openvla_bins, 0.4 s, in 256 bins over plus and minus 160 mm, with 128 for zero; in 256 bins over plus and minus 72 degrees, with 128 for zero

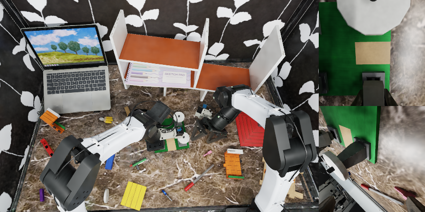R 170 135 782, -54 71 45, 77 21 60, 96. L 2 151 800, 27 44 86, 15 86 -49, 25. Camera 818, 1 -49 -87

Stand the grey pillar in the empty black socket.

128 128 128 128 128 128 255 128 128 129 128 128 128 28
